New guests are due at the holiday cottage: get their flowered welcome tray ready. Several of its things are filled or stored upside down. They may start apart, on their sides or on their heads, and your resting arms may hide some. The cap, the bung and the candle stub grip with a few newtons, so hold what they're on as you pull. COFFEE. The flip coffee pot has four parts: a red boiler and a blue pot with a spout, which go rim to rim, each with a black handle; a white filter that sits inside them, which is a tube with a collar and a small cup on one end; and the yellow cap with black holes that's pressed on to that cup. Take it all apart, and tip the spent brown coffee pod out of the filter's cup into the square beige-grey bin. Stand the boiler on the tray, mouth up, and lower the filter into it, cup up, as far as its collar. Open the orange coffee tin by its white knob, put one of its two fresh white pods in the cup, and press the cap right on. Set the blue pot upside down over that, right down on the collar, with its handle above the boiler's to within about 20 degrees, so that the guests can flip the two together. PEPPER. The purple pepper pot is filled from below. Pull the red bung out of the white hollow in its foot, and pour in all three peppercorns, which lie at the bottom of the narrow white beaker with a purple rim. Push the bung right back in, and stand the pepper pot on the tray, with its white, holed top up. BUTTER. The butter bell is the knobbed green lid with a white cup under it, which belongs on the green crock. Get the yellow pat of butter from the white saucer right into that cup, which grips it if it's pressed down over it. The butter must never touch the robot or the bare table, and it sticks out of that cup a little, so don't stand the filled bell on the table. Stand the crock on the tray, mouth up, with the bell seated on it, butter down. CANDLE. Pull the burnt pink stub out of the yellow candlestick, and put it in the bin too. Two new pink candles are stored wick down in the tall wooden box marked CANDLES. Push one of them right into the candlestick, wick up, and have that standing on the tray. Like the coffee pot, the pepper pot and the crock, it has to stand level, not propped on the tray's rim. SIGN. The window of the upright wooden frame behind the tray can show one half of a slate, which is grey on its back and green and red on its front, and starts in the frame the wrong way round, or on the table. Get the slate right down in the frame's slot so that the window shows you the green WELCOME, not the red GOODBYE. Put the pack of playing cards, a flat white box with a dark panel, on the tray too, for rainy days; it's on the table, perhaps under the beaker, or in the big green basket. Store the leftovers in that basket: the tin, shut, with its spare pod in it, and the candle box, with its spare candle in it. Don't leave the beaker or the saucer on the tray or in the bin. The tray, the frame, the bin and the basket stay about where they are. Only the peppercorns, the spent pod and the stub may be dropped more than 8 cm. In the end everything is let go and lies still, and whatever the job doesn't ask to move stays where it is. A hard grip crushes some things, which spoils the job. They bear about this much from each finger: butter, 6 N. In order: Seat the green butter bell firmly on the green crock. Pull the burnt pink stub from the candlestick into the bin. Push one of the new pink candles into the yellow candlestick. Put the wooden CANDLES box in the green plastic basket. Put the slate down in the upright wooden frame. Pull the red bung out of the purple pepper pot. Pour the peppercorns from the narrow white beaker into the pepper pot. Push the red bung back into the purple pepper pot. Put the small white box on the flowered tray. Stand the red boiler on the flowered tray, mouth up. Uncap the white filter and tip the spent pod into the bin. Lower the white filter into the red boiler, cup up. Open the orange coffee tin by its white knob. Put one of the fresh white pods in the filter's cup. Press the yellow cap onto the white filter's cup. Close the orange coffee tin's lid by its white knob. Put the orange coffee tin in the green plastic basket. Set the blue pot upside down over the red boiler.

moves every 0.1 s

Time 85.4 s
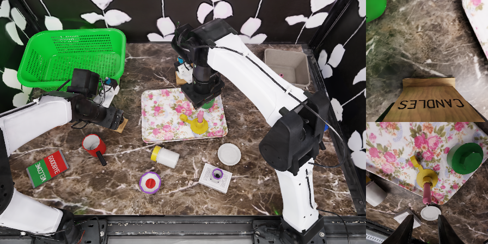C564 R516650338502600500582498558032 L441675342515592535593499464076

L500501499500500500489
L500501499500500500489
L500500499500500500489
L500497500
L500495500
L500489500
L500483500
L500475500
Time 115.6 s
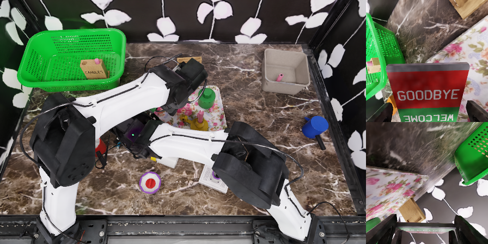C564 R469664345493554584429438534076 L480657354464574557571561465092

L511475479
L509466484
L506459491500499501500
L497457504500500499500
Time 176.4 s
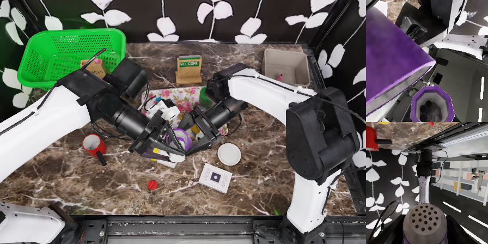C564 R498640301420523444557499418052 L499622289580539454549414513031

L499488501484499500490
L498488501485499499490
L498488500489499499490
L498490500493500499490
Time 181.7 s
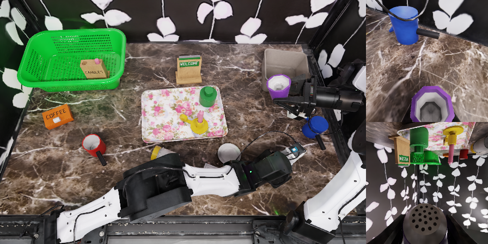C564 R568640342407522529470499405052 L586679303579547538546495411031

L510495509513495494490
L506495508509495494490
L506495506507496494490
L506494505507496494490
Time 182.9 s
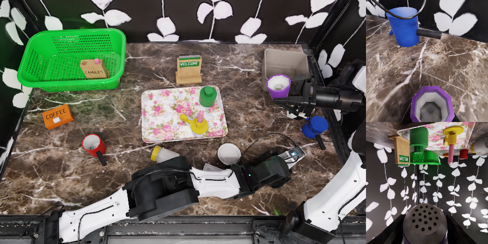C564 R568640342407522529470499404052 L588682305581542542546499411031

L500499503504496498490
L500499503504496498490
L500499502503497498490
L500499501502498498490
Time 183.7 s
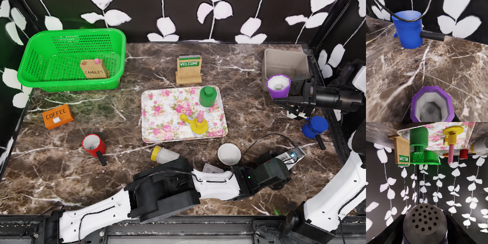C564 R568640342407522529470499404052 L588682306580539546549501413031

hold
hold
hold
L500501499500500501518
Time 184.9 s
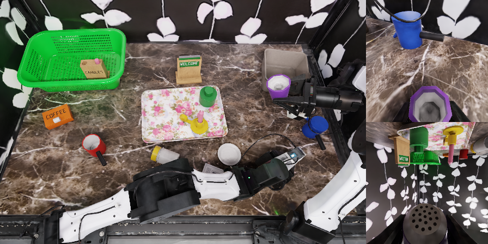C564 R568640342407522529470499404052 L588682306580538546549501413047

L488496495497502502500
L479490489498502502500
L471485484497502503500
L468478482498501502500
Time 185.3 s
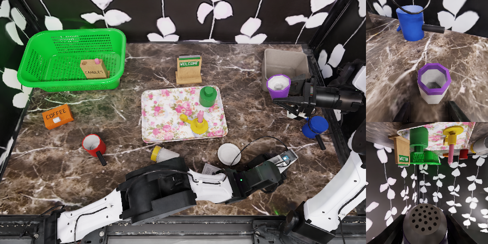C564 R568640342407522529470499404052 L581682303579541545549501413047

L470471481
L471462485497499500500
L473454490495498500500
L470451499493494501483
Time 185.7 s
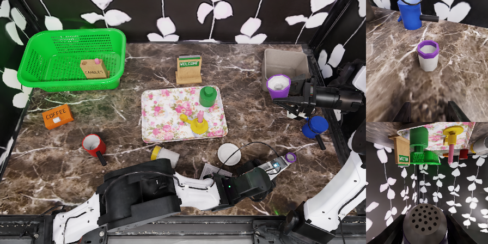C564 R568640342407522529470499404052 L570678296577547542547501412043

L465455504491492504483
L458467503489491508490
L453479502487491511500
L450487499486491513500
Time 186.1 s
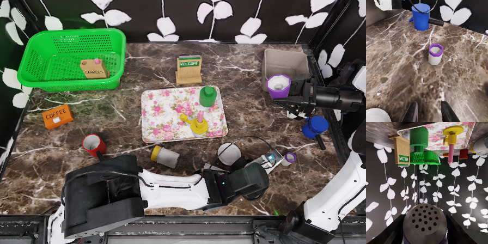C564 R568640342407522529470499404052 L560667295572555542552497415030

L448490500485490514500
L447491500485490514500
L446492499485490513500
L445494497485490513500
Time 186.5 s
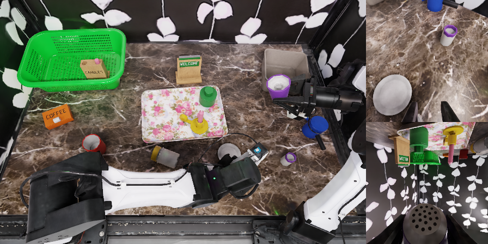C564 R568640342407522529470499404052 L546665294561569540560494420030

L444496496485491514500
L444496495485491514500
L443497494485491514500
L442497493485491514500
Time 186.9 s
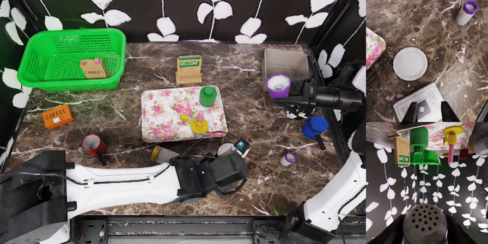C564 R568640342407522529470499404052 L532664293549580535566493425030

L442497492485491513500
L442498492485491514500
L441499491485491514500
L442500490485491514500
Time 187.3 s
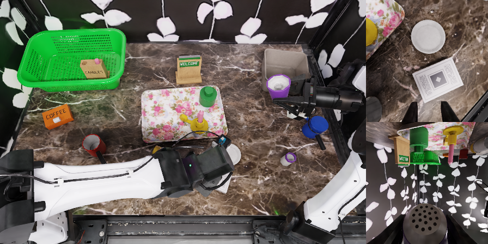C564 R568640342407522529470499404052 L518664292536589528572493431030

L440502489485491514500
L441503489485491514500
L441504488485491514500
L442505488485491513500
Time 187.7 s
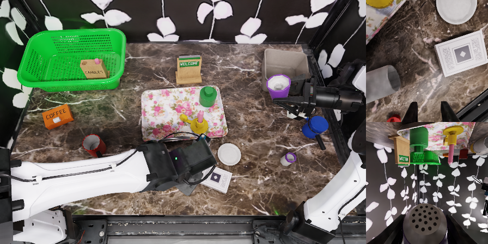C564 R568640342407522529470499404052 L503666290523595519578494438030

L443506487486492513500
L457503489489494510500
L462502489490494509500
L466502490491495508500
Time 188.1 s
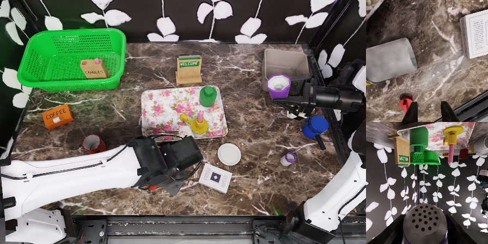C564 R568640342407522529470499404052 L492669288513598512581496442030

L464503491491494508500
L470500492492495506500
L474499492493496505500
L477498492494497505500
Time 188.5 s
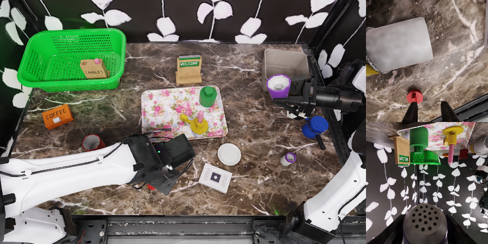C564 R568640342407522529470499404052 L486672288508599507584497445030

L478499492494497505500
L479498493495497505500
L479498494495497504500
L479498493495497504500
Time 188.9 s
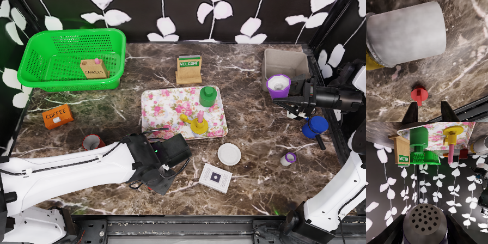C564 R568640342407522529470499404052 L483673287505600504585498447030

L480498493495498504500
L482497493496498504500
L485495494496499503500
L487494495497499503500
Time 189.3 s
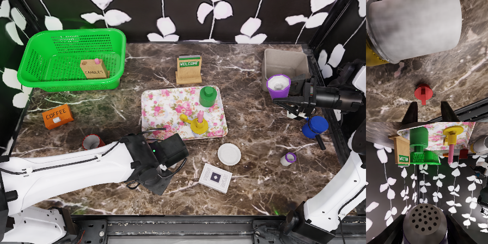C564 R568640342407522529470499404052 L481674287504600502585498448030

L488494495497499502500
L488494495497498502500
L488494495497498502500
L490494495498499502500
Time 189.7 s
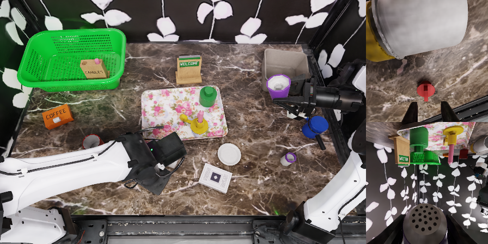C564 R568640342407522529470499404052 L479673286503600502586498448030

L493497496498499502500
L495499497
L498500498
hold
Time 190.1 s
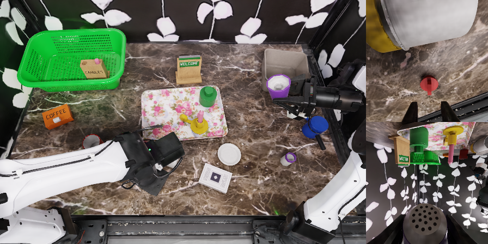C564 R568640342407522529470499404052 L477672285501600500586499449030

hold
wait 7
L501507501
L501512501
L500516501
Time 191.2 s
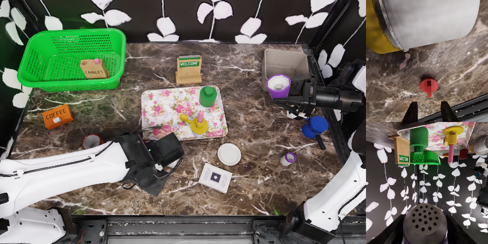C564 R568640342407522529470499404052 L478674285502600501586499449030

L500516500
L501513501
L501512501
L501513501
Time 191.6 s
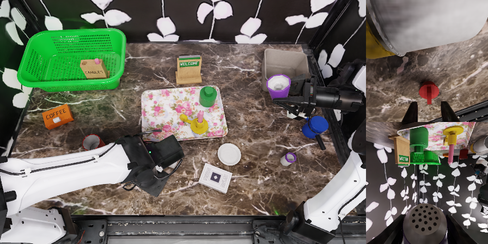C564 R568640342407522529470499404052 L478676286502600501586499449030

L499514500
L499515500
L499512500
L500509501
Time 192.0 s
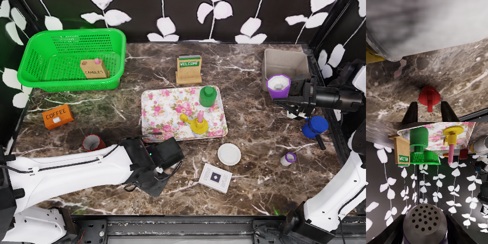C564 R568640342407522529470499404052 L478679285502600501586499449030

L500507501
L499506500
L499506500
L498505500
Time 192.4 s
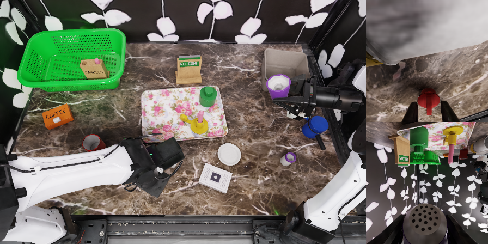C564 R568640342407522529470499404052 L478679286502600501586499449030

L498505500
L498503500
hold
hold
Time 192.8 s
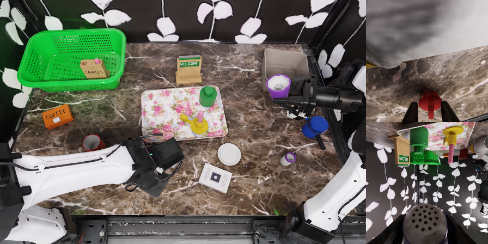C564 R568640342407522529470499404052 L478680286501600501586499449030

hold
hold
L500500500500501500470
L500500500500501500470
L500500500500501500489
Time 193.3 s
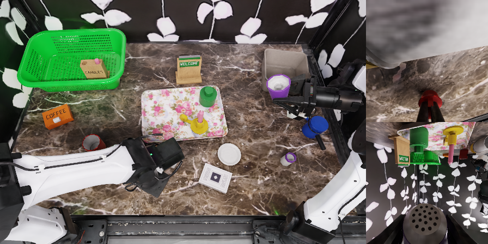C564 R568640342407522529470499404052 L478680286502600501586499449005

hold
hold
hold
L500495500
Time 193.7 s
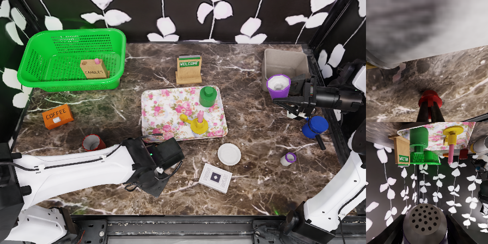C564 R568640342407522529470499404052 L478680286502600501586499449005

L500491500500499500496
L500481500
L501471499
L504472501
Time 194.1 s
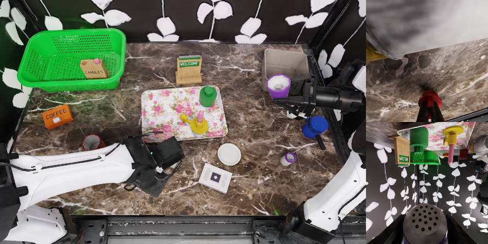C564 R568640342407522529470499404052 L477678285500600500586500449005

L504477501
L501486499
L501490498
L502490500
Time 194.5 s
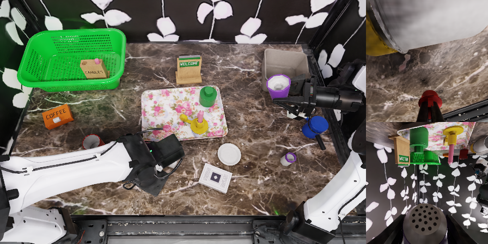C564 R568640342407522529470499404052 L477676285500600499586500449005

L503490500
L504491501
L504493501
L502497501
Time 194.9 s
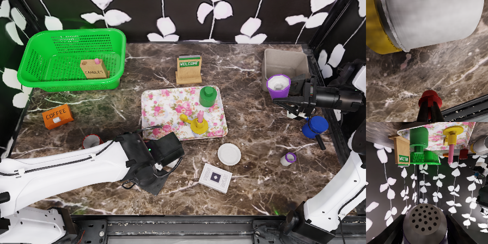C564 R568640342407522529470499404052 L477673286501600500586499450005

hold
hold
hold
R492503493502497498490 L506497500502501497496
R484506485503494497490 L512493500504501494496
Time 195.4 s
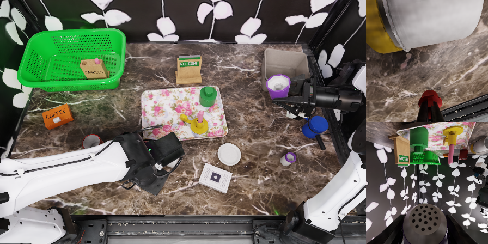C564 R567641342407522528471499404052 L478673286502600501586499450005

R476509475505491495490 L523487499508503489496
R473508468507489493490 L532482499511504485496
R473505466510489491490 L538479499513504482496
R473505467512489491490 L540479501514503481496
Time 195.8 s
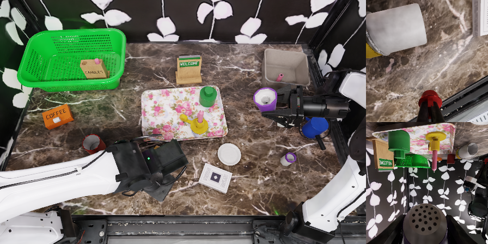C564 R558644333405526518482502402052 L486667283516598508583491445005

R474508467512489491490 L541479503515503481496
R474510468511488491490 L541479504515502481496
R475511469511488490490 L541479504515502481496
R475511469512488490490 L541478504516502480496
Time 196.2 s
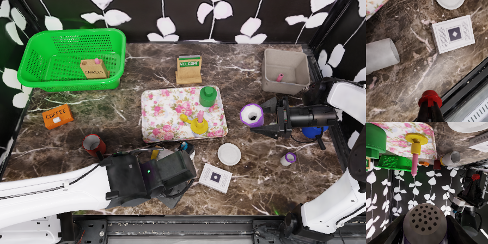C564 R548648322406532508495510401052 L498660281535592519577483439005

R475511469512489491490 L542477505516502479496
R476512470511490491490 L542476505516502479496
R485509482508494493490 L531482507513501484496
R487508485507495494490 L526485507511500486496
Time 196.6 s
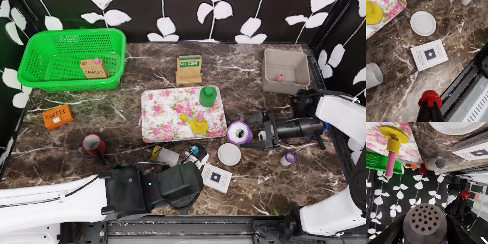C564 R540651313408538500508518402052 L508654281550582527572478434005

R488508488507495495490 L522487507510500488496
R486508483506494495490 L520488505509500489496
R490505488506496496490 L517490504508501491496
R493504491505498496490 L511494505506500493496
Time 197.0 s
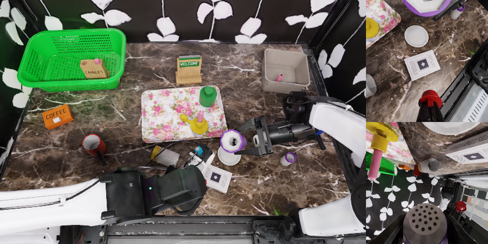C564 R536653308409542496514521403052 L513651281556577531570476432005

R494504493505498496490 L507497505505500495496
R493504492505498497490 L505499505505500497496
R494503493504498497490 L504498504504500497496
R495503494504498497490 L504498504504500497496
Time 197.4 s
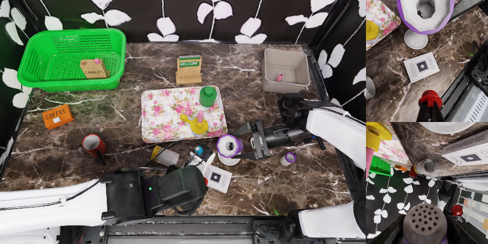C564 R534654306410544494518523404052 L513651281557576532570475432005

R495503495504498497490 L504499504504500498496
R495503494504498498490 L504499503504500498496
R497502494504499498490 L503498502503501498496
R499501497504500499490 L502500501
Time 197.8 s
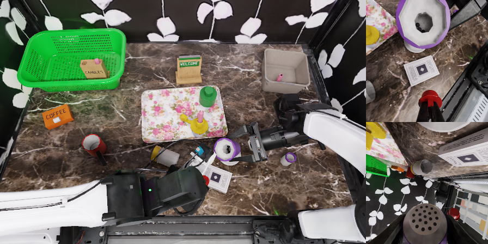C564 R532655304411545492521523405052 L514650282559573534569476431005

R500500499504500499490
R500500500503500499490
R500500500503500499490
R500500500503500499490
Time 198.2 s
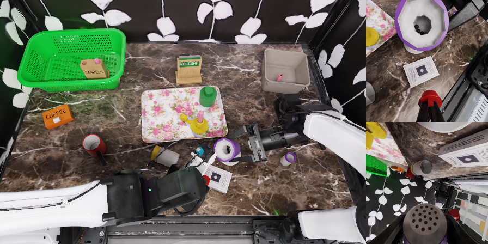C564 R532655304412546493521524405052 L515650282560573534568476431005

hold
hold
hold
hold
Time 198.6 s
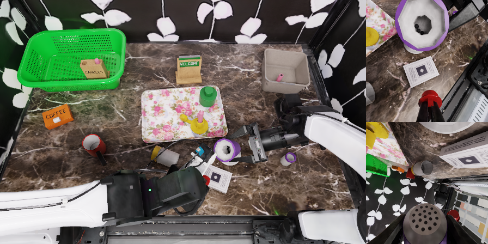C564 R532655304412547494521526406052 L515650282560573534568476431005

hold
hold
L491497501
L482493502
L480486507499499501496
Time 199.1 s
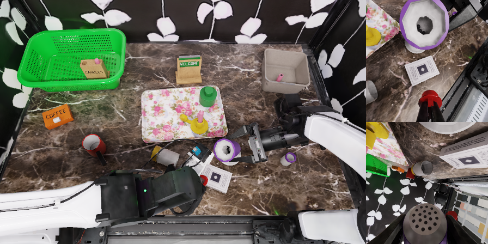C564 R532655304412547494521526406052 L512648282560572534568476431005

L482481514
L495481521497500503496
L507478524497501503496
L520479524497502502496
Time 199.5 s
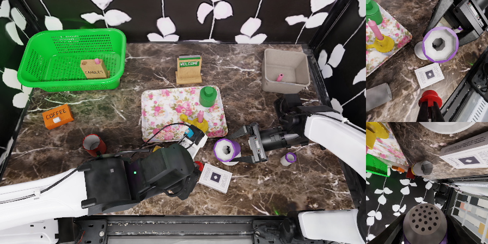C564 R532655304412547494521526406052 L510640290560572536570475433005

L525488522497503503496
L517499512497503504496
L518502510497503503496
L519502508498503502496
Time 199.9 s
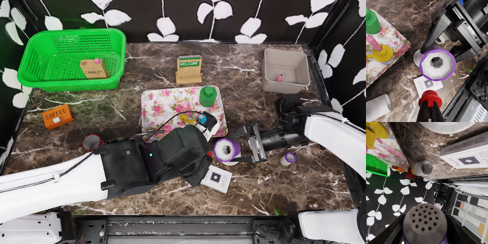C564 R532655304412547494521526406052 L516639295558574534570476433005

L524500511
L517501508
L515501507
L514501507
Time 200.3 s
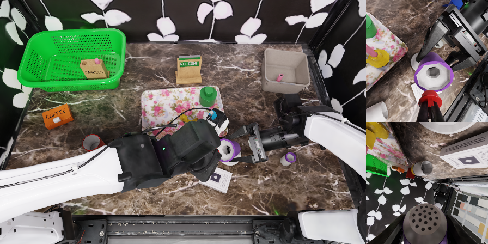C564 R532655304412547494521526406052 L521639297558574533569476432005

L516501507
L515502507
L512501506
L512502506
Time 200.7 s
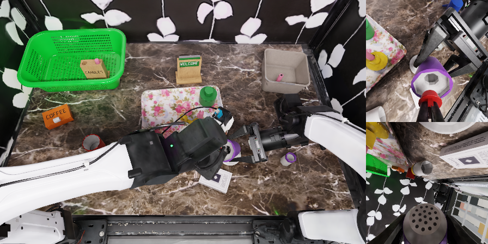C564 R532655304412547494521526406052 L523640298558575533570477432005

L511503506
L512505506
L512503506
L511501505
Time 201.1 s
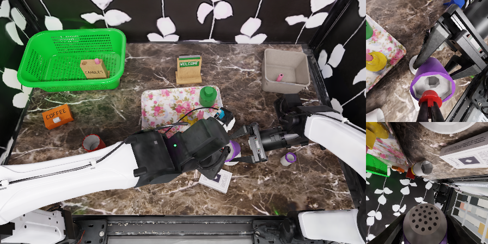C564 R532655304412547494521526406052 L524642298557575533570477432005

L509499505
L509498505
L508498505
L508498504
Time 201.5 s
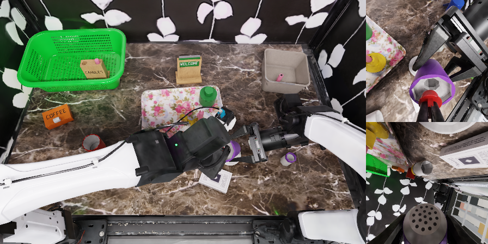C564 R532655304412547494521526406052 L525642299557575533570476432005

L507499503
L504499501
L502499501
hold
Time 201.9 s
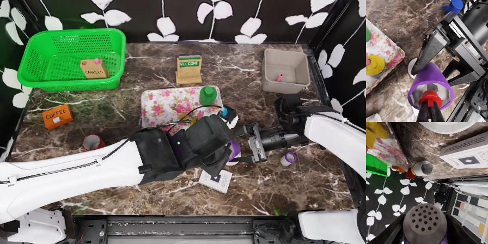C564 R532655304412547494521526406052 L526641300558574533569476432005

hold
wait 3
L502502498
L504502497
L505503498
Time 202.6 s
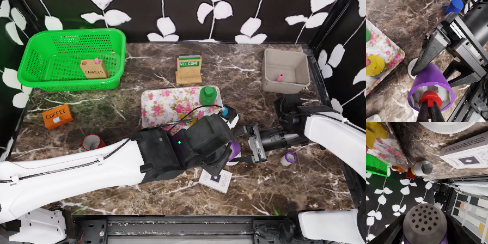C564 R532655304412547494521526406052 L527642300558575533569476432005

L504502498
L503502500
L502501502
L503502501
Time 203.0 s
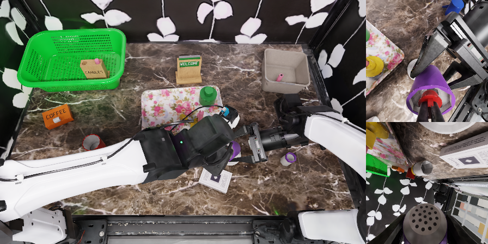C564 R532655304412547494521526406052 L528643300558575533569476432005

L503503500
L503502500
L503502500
L503503501
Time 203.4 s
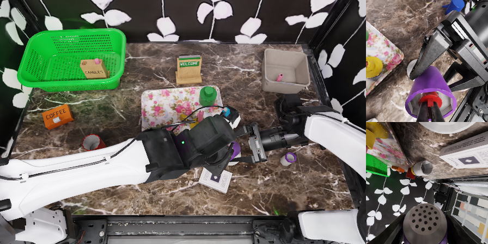C564 R532655304412547494521526406052 L528644301558575533569476432005

L504504501
L504504502
L503503502501499499496
R498497500500500502490 L502504502
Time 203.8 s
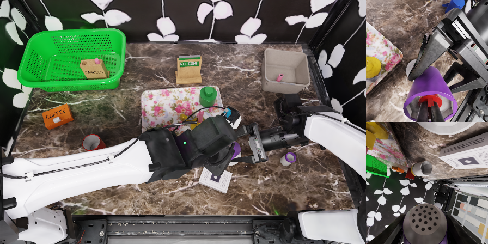C564 R532655304412547493521526406052 L529645301558575532569476432005

R497494499500500503490 L502507502500499500496
R496492499500500504490 L502508502
R494490499500499505490 L501511502
R493488498500499507490 L500513501500499502496
R493487498500499507490 L499513501
